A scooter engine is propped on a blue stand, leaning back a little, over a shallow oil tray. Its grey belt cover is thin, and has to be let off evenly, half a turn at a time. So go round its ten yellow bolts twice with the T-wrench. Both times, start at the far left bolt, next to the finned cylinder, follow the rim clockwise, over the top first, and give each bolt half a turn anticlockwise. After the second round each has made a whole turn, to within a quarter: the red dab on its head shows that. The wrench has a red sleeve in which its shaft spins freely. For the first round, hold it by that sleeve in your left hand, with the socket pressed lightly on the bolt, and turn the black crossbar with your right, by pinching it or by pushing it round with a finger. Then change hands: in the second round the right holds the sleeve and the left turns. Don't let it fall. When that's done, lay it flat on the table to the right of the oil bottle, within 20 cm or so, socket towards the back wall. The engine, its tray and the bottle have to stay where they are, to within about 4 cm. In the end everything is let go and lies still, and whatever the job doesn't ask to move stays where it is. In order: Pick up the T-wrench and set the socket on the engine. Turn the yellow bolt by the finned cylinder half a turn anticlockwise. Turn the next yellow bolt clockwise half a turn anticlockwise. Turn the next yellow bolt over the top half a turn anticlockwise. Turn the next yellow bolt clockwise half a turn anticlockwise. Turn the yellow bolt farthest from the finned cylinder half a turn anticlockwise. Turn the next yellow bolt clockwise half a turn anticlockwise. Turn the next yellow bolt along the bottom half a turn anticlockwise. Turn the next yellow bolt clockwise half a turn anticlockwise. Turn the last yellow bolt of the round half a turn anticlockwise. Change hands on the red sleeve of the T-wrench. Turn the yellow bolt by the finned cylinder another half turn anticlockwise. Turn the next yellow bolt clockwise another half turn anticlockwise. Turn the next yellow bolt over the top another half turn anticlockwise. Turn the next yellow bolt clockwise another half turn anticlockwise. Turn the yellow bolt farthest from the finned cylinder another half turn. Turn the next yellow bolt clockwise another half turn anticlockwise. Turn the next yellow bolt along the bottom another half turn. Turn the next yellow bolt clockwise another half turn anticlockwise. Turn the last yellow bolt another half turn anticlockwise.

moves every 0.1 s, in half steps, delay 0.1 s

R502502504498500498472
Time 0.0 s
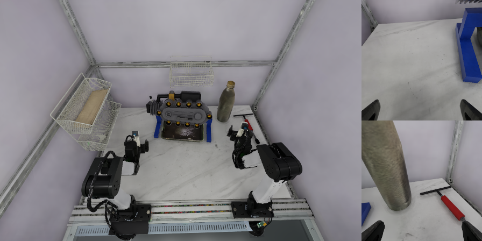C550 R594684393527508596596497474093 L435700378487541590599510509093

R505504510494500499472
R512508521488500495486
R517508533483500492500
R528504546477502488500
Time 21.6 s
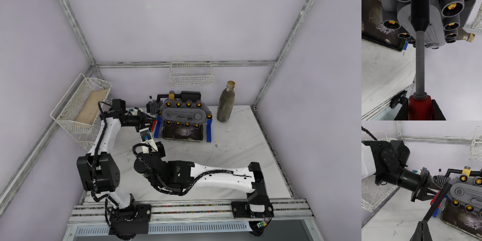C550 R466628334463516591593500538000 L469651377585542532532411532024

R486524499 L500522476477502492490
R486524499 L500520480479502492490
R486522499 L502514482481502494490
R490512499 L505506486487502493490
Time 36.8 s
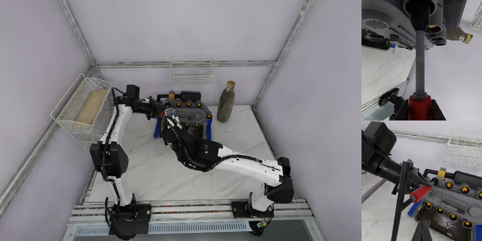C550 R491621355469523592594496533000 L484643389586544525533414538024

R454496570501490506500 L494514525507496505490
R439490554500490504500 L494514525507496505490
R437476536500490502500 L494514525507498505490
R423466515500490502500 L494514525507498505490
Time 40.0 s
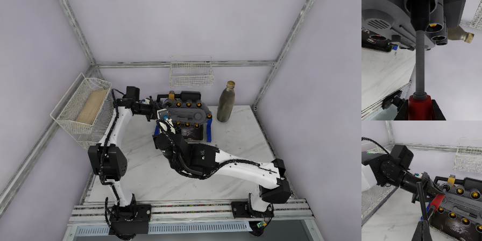C550 R481614343463519591593500538000 L484644387585545527535413534024

R498514504497500494500 L500478460491502495490
R498512504 L500480462491502495490
R498506502 L501486470491502495490
L500494482491502495490
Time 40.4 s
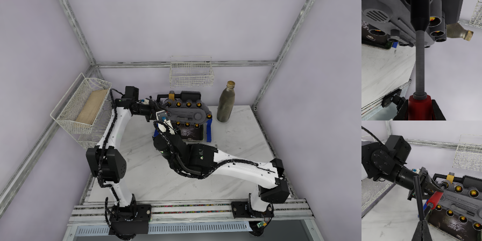C550 R481617344464521591593496537000 L484641383585545527535413535024

R500494498 L501502492493502495490
R500492498 L502506496494502497490
R500494500 L502504500
R498496498
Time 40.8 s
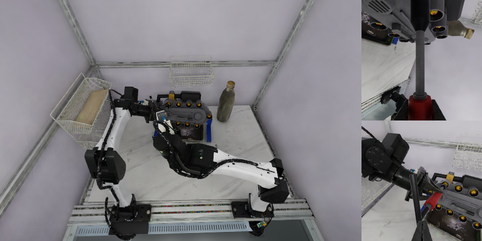C550 R481617344464521591593497537000 L484641382585545525535414537024

L502500504
L502500504
L501500506
L501500506
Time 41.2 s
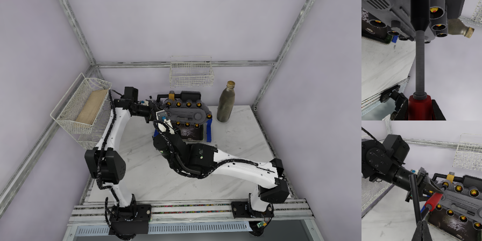C550 R481617343464521591593497538000 L484641382586545524534414537024

L501500506
L501500506
L500500504
hold
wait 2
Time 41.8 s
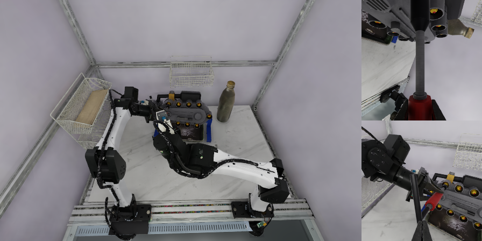C550 R481617343464521591593497538000 L484641382586545525534414537024

R516498501 L502506496496496504490
R530498503 L503510492491492509490
R557498505 L527510489491494515490
R585492506498500500500 L547508490494496521490
R587480504 L570500492498502520490
R576476501 L580498497502504518490
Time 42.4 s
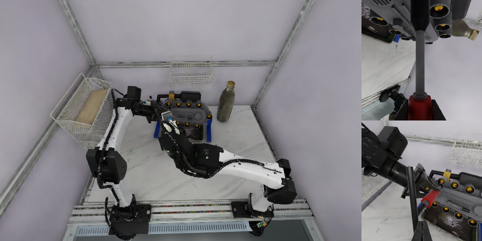C550 R490617345464522591593497537000 L490640380584549523538417540024

R548490500 L551508511501502514490
R522508500 L524520520501498510490
R508514501 L506518526503498508490
R506516499499500494500 L498510526509498505490
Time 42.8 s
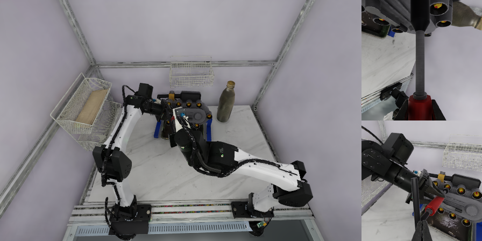C550 R495614345463521591593500538000 L499641381584551518542418538024

R508516501499500494500 L498502520511498505490
R508514501499500494500 L497500512511498505490
R508508499 L497498512511498505490
R508498499 L497498512511498505490
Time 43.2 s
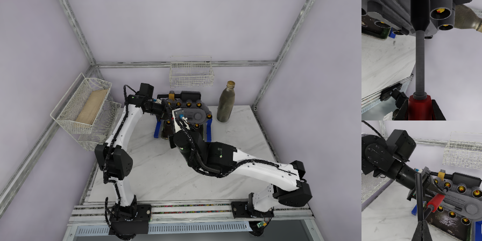C550 R495616345464523590593498538000 L499641382584551518542418538024

R508496499 L497498512511498505490
R508496499 L497500510511498505490
R504496500 L495500511509498505490
L497500508506498503490
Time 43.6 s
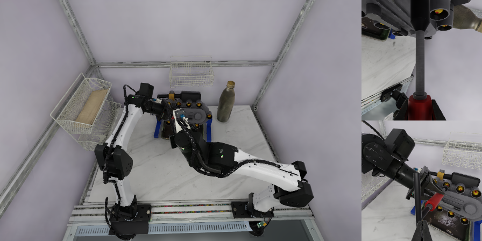C550 R496616345464522590593498538000 L499641382584551519542417537024

L499500506
hold
hold
hold
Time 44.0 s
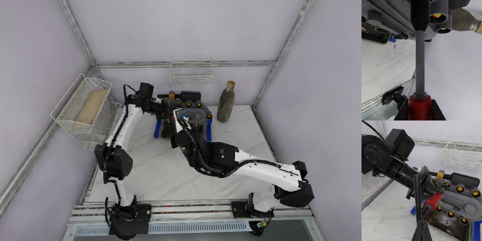C550 R496616345464522590593498538000 L499641383583552521543417535024

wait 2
L500498504
L501498508502500500490
L501500510
L501508510
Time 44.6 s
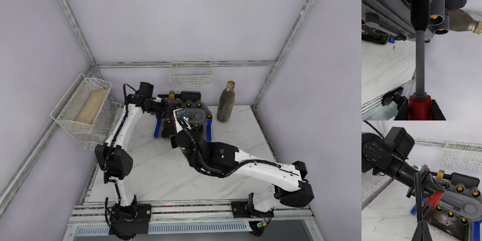C550 R496616345464522590593498538000 L499640384583552521543417534024

L501510512
L501510514
L499506510
L499504506
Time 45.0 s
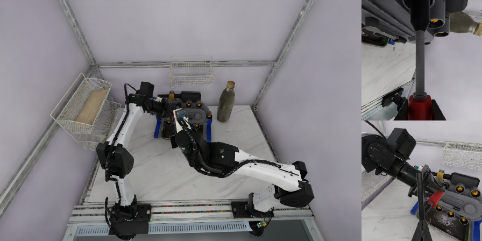C550 R496616345464523590593498538000 L499641386583552521543417534024

hold
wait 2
R513496529 L501508512
R527492558 L504514522
R513498581 L501514530500496502490
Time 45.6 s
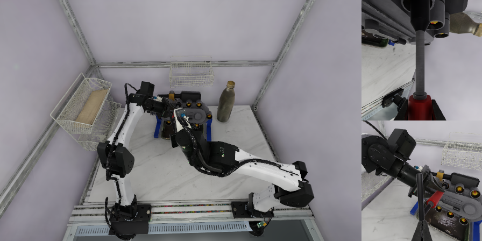C550 R498616349465523591593497536000 L499642387583552521543417535024

R489504581 L499510534506494503490
R460508572502492504500 L496504522506494503490
R442516572502490502500 L496504522506496503490
R432508548502492502500 L496504522506496503490
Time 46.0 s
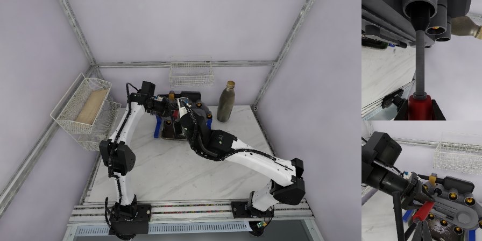C550 R497618363467524591594497535000 L500643388583552521544417535024

R428494525502492504500 L496504522506496503490
R418494500503494508500 L496506522506496503490
R410508486503496506500 L496506522508494503490
R411544472 L496506520508496503490
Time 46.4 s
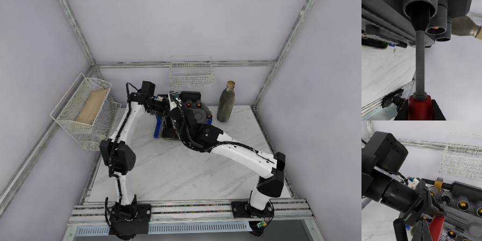C550 R488617368467522592594497534000 L499643388583552520544417536024

R414578462498494500500 L498506520506494503490
R442600455 L498506520506494503490
R466614455 L498504520506494503490
R502614456 L498504520506494503490
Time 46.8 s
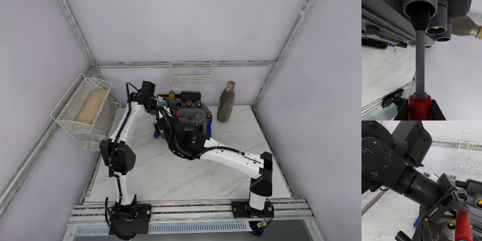C550 R477628361464522590592497538000 L499643388583553520544417535024

R534598459 L498504520506494501490
R573560469501506506500 L498504520506494501490
R596528479503508512500 L498504520506494501490
R607496488505508512500 L497502514504496500490
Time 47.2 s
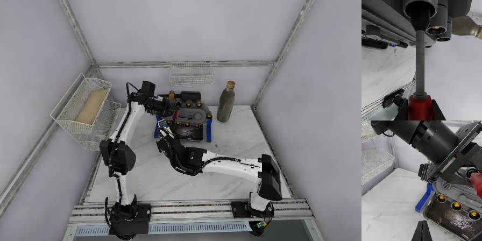C550 R481645354462527589591493541000 L500643388583553520544417535024

R612474498505508514500 L499500506502498500490
R597454511505508512500 L499500506
R580448517505506510500 L499500506
R554458517505504506500 L499500506
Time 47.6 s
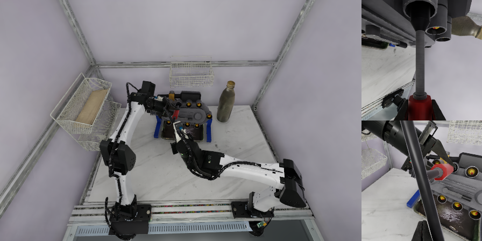C550 R497640353462524589592498540000 L500643388583553520544417536024

R540474516 L499502506
R521494488 L498500500
R513506463502506500500 L500500496502500500490
R516486432502506500500 L500494482500502498490
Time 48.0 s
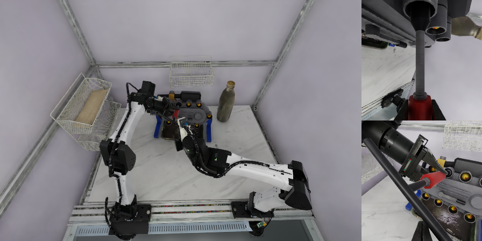C550 R499638353462523590592497539000 L500643388583552520544417536024

R522468410500506502500 L499490470
R516426436500506502500 L498486458
R508384475500510504500 L497480448
R499372508502510504500 L495476450
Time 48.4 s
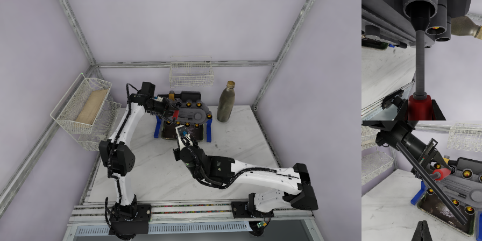C550 R498627341460522589591499541000 L500644388583552522543416534024

R488404521500510496500 L494474452498500500490
R490478517497506486500 L494474454
R493520511494504482500 L496474454
R502536504497502484500 L496474456
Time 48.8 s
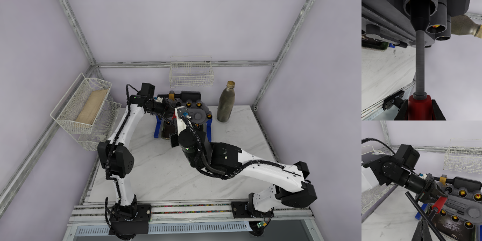C550 R495612343462520590592501539000 L499643387583552522543416533024

R502524502497502490500 L496476458
R502518502497502494500 L497478462494502499490
R500516502 L499486470492502497490
R500514502 L502502482490502497490
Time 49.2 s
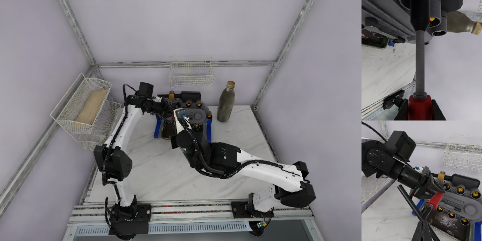C550 R496614343463522590592499539000 L498639384582552524544416531024

R500510502 L503512492490504499490
R500508502 L506514495492504499490
R500508502 L506510497494504497490
R500506502 L506506501
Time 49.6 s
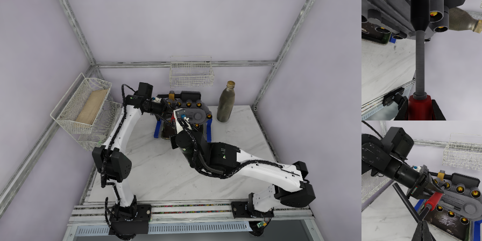C550 R496614343463522590592498538000 L498639382582553523544417534024

R500506502 L506506503
R500506500 L504506504
L503508506
L503508506
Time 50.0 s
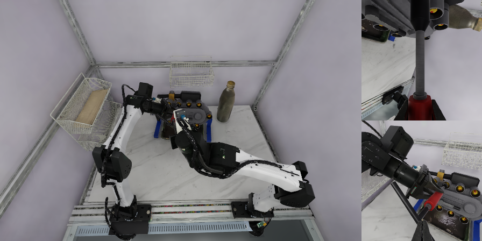C550 R496616343464523590593498538000 L499639381583552521543417534024

L500504504
hold
hold
hold
R514496499 L502502498496496504490
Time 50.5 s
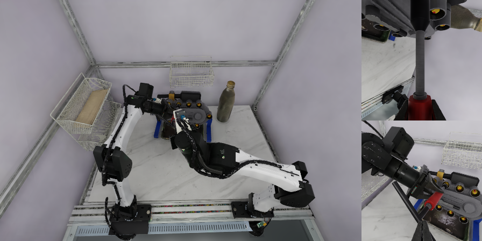C550 R496616343464523590593498538000 L499640382583551520543417535024

R530498499 L503508492491492509490
R558494501 L527508489491492513490
R584478498503500506500 L547506488492492517490
R586464496503498510500 L571502487495498516490
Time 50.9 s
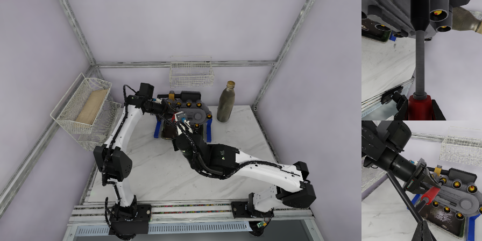C550 R502620344467525591593494536000 L501641381582554520545419538024

R572462493503496510500 L580496495499500514490
R540474494503494506500 L553498507503498512490
R514488495502494502500 L524502518503496508490
R500494496500494500500 L504500520505496506490
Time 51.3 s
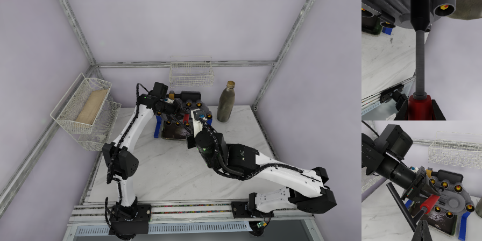C550 R511616344467523591594497535000 L514641379581556515549420535024

R498492496500494502500 L498494524508496503490
R497490494500494502500 L496490518508496503490
R500488496500494502500 L493486515508496503490
R500488496 L493484511508496503490
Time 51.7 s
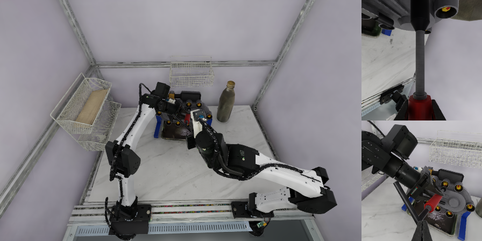C550 R511616344465523591593497536000 L515642381581556515549420535024

R502488498 L493486511508496503490
R504488498 L493488509508496503490
R506488497 L493490509506496503490
R506488499 L493490509506496503490
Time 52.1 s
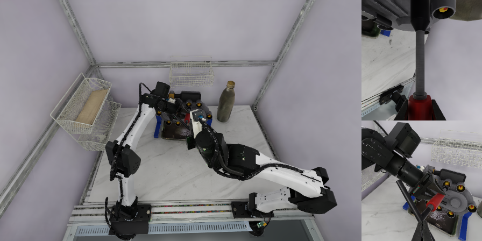C550 R510616344464523590593497538000 L515641381581556516549420535024

R504490500 L493492507506496503490
R502496500 L494500505
R500496500 L496504502
hold
